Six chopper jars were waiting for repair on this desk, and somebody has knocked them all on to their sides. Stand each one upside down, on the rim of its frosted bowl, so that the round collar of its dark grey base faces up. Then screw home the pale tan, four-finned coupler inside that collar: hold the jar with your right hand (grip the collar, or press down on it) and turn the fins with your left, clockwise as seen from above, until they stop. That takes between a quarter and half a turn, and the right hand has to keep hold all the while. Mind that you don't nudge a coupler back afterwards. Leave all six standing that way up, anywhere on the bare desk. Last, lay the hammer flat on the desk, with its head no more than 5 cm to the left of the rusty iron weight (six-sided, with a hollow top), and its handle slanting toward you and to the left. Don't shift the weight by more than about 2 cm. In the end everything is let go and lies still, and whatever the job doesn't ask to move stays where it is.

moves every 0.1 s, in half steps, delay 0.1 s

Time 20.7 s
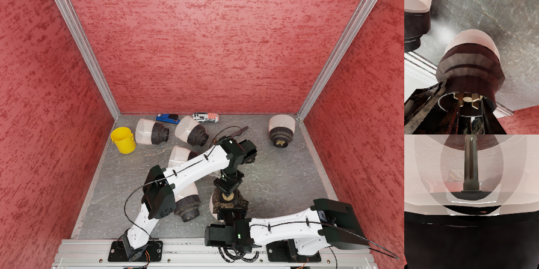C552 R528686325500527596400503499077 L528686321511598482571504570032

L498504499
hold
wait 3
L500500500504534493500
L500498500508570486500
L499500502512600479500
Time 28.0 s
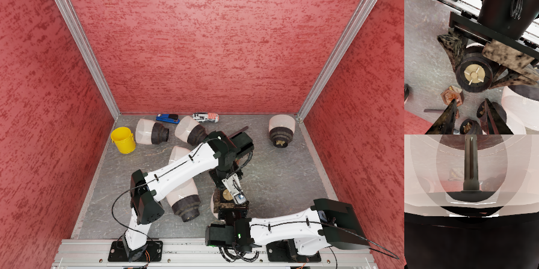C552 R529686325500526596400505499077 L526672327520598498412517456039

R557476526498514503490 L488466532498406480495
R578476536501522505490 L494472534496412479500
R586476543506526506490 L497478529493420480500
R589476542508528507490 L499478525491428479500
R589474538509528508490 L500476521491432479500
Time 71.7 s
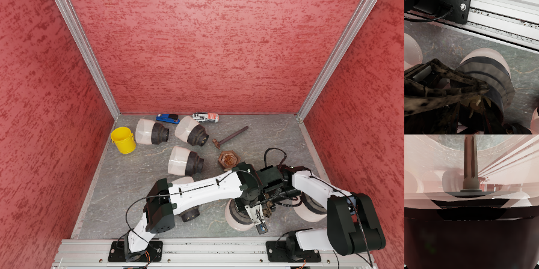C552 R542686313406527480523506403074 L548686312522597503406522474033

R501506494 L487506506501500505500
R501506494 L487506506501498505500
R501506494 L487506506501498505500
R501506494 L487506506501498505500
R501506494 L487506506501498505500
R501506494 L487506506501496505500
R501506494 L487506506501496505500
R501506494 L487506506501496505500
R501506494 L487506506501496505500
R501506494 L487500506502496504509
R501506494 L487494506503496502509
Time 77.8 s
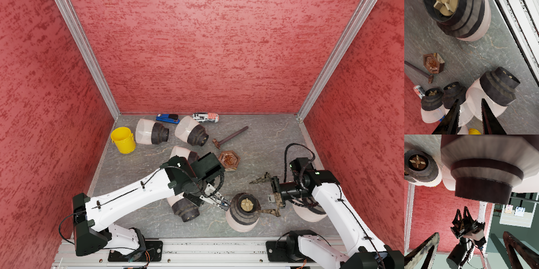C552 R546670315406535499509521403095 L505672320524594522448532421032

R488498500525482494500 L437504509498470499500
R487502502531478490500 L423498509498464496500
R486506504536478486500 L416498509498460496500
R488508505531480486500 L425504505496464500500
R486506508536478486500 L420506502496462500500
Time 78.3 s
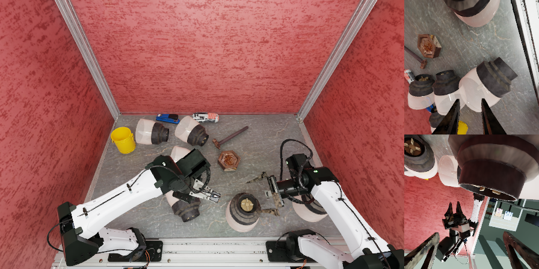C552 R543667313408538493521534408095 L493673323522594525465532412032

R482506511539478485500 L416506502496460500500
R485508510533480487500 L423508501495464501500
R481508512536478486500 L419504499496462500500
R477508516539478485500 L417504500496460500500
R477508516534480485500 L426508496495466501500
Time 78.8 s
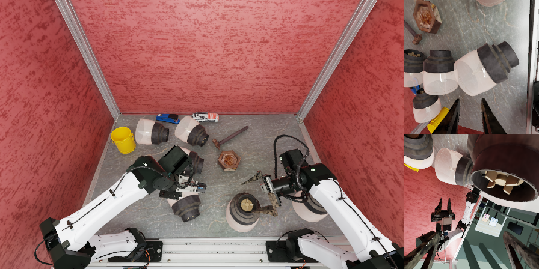C552 R539665312411544487535547419095 L479673326518594529487531406032

R473508519539480485500 L422502494495464501500
R467508520541478485500 L418502494493462500500
R472510521535482488500 L427504494493466500500
R465510524539482488500 L424502491493466500500
R461512523545480487500 L424500488493464500500
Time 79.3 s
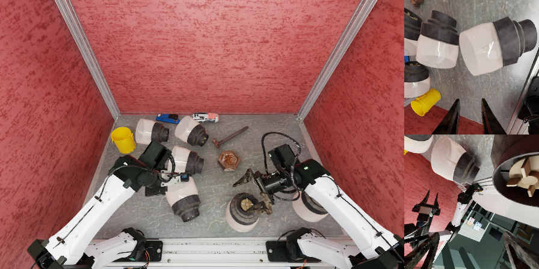C552 R533664311417552482550557435095 L463672328511594532511530405032

R464510523539482488500 L438502487493472500500
R458512524544482488500 L438500487494472499500
R453518526546482488500 L438496487494472499500
R440524520554476487500 L429494491494468499500
R434526522558476488500 L432490490496470500500
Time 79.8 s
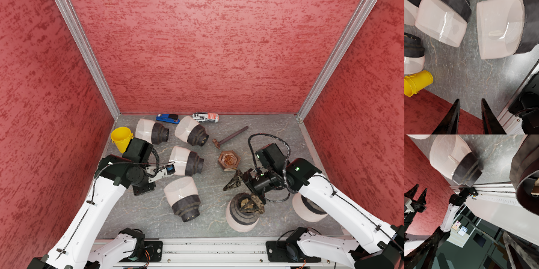C552 R525665309423561480563564456095 L450672329504595531534528410032

R430532524560476489500 L443486490498476499500
R427534527562478490500 L449482491501478498500
R424540527563478491500 L457484491501482498500
R422544526564480493500 L460486493499482497500
R428546528564480493500 L466488492498486499500
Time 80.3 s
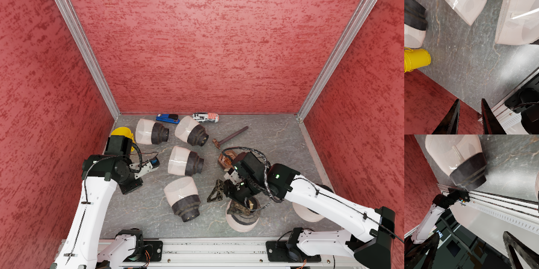C552 R513671305433572483574566488095 L437670329498595531552527419032

R433548528563482495500 L469490494498486499500
R446552529560484496500 L474494494498488499500
R456558528558484497500 L476494493499488497500
R468560528551486495500 L478494494499490497500
R473560526550486494500 L480494495499492497500
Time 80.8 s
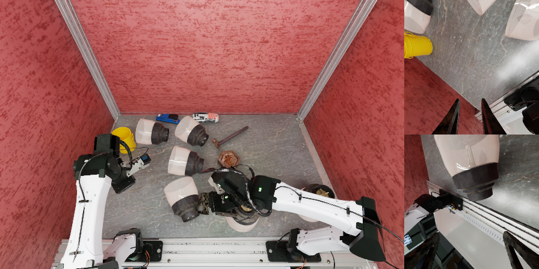C552 R504680303438578495576562518095 L430669329495595530561527425032

R478542526539492497500 L489494496
R480538526535492500500 L497496494502472489500
R482534527532494500500 L504494493503454483500
R484534523528496500500 L504494493503450483500
R484534519524496498500 L504494493504442481500
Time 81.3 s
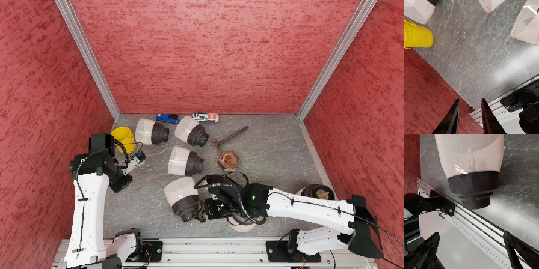C552 R502686303440580503576556533095 L427669329495595530571524434032

R483532520522496499500 L504494493505440480500
R484532519522496499500 L504494493503436479500
R487528518519498499500 L501494494503452483500
R487528518516500500500 L504494493504448481500
R484526519516500500500 L504494493505442480500
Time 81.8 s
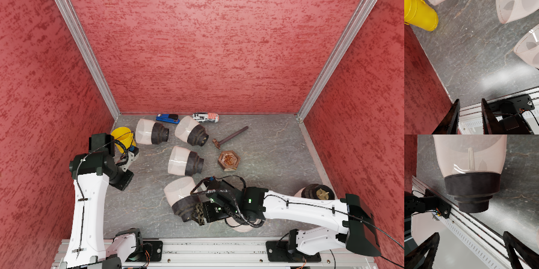C552 R501689303441580506576553539095 L428669329495595530590517461032

R484528519516500500500 L502494492505440480500
R488526516514500499500 L501494494504428477500
R491520516513500501500 L501494494504416473500
R491516516512500500500 L501494494505406471500
R492516514512500500500 L501494494505402468500
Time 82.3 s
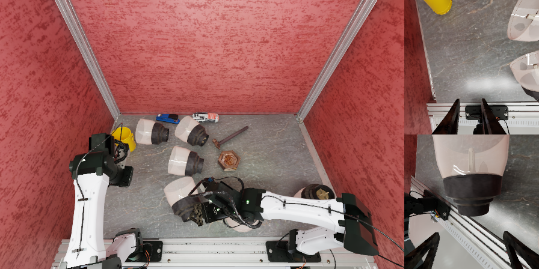C552 R500691304441580507575552540095 L428670328495595531600505499032

R494516515512502500500 L501494494506400466500
R495514513509502501500 L501494494506398466500
R495508509506502501500 L500496493506398466500
R494500506 L500496493505396468500
R496498502 L498496492505396468500
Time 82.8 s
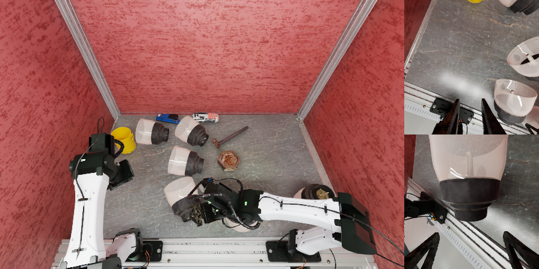C552 R499693306441580511576550542095 L429670328496595531583486554032

L498496492505396468500
L498496492505396468500
R503502499 L498496492505396468500
R503502499 L498496492505396468500
R503502499 L498496492505396468500
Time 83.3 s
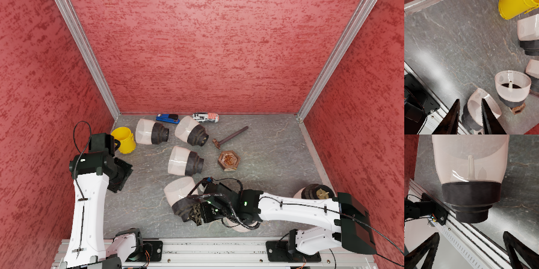C552 R499693306440579512575550542095 L430670328496595531535472590032

R501502498 L498496492503424479500
R501502498 L498496492503450488500
L496496491500474496500
L498496492501486498500
L498496492500492500500
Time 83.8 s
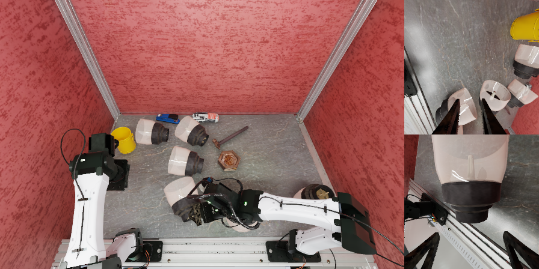C552 R499693306440579512575550542095 L431670328496595531497469595032

L498496492499494502500
L498496492
L497496494
L495496493
L496498495
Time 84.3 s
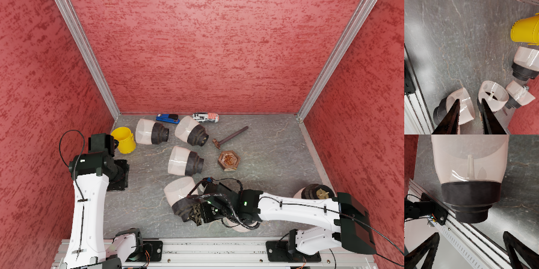C552 R499693306441580512575550542095 L430669328495595531493468595032

L498500496
hold
hold
hold
hold
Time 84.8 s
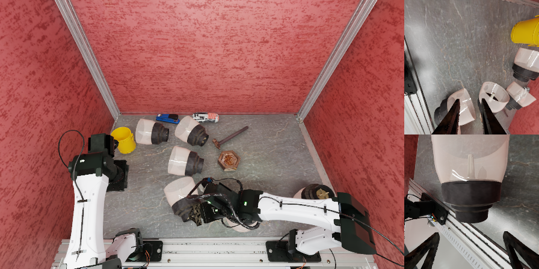C552 R499693306441580511575550542095 L430669327494595531493469595032

R486526501
R468550502
R463556504
R458550505501500503500
R451534509504500509500
R450522510505500512500
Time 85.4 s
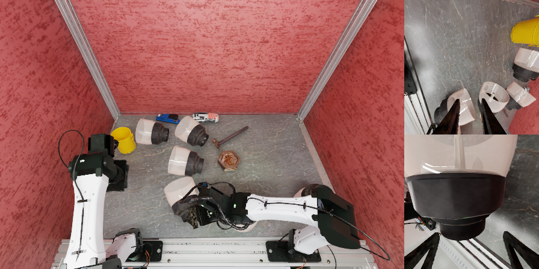C552 R496705306445583509578547542095 L430669327494595531493469595032

R453516510505500512500
R464510509504502509500
R473506510503504506500
R481500512504504505500
R486496513504506505500
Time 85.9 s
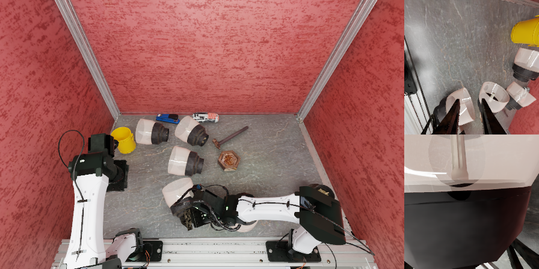C552 R490710305443582508576549544095 L430669327494595531493469595032

R487490514504506505493
R487488514504506505493
R487488514504506505495
R490490513504506505500
R490490513504504505500
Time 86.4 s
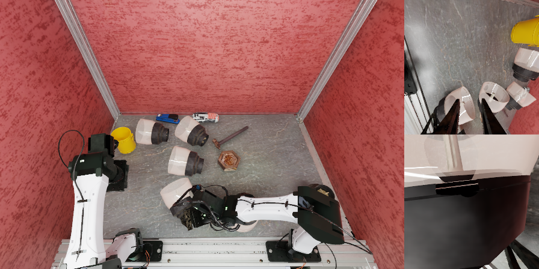C552 R490710305442581508575549543089 L430669327494595531493469595032

R491490511504504505500
R491492508502502504470
R493492505502502504470
R499498502502500501484
R500500500500500500485
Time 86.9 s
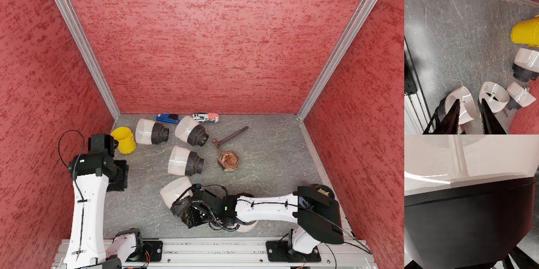C552 R489709307441580510575550543075 L430669327494595531493469595032

R500500500500500500485
R500488500
R500478500
R500454500
R500430500
R496432500
R491436499504498509490
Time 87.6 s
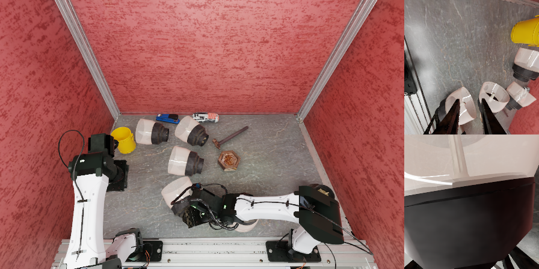C552 R490708306446583509578546541075 L430669327494595531493469595032

R486440501505498515490
R482440503506498517490
R480440507505498519490
R478440506505498519490
R476444505505498519490
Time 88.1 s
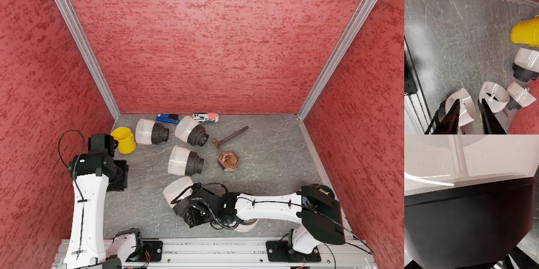C552 R491707306448585509580545541075 L430669327494595531493469595032

R478456501504496514490
R486478501502498508490
R493496500
R498504499
R498504499
